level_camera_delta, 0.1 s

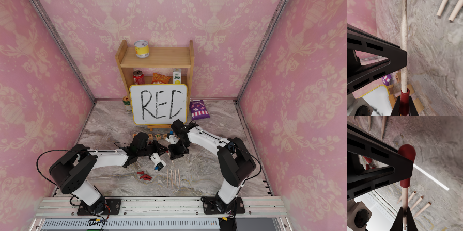R -13 788 336, -44 87 -21, 78 49 39, 5. L -50 794 390, 81 51 30, -46 86 -23, 11. Camera 874, 0 78 63, 100 1 0

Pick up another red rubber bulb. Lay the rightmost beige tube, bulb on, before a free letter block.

R498501502499501500495 L498501502500499501489
